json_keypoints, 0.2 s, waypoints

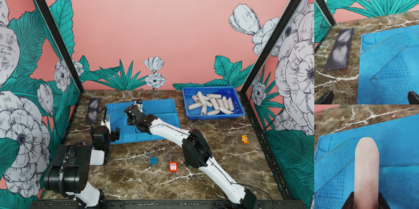R 466 187 64, 69 30 -66, 10 -94 -33, 26. L 385 329 81, 89 17 -43, 9 -98 -19, 96. Camera -119 64 891, 64 -1 -77, -1 -100 1
{"right": {"points": [382.5, 151.1, 142.8, 463.4, 208.5, 71.6, 467.8, 165.7, 56.7]}, "left": {"points": [278.0, 309.0, 132.0, 389.9, 272.4, 69.6, 379.2, 385.8, 91.6]}}

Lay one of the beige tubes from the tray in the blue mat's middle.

{"right": {"points": [381.0, 154.0, 137.7, 459.9, 206.3, 62.5, 463.4, 180.3, 53.3]}, "left": {"points": [278.0, 309.0, 132.0, 390.0, 272.4, 69.7, 379.3, 385.8, 91.7]}}
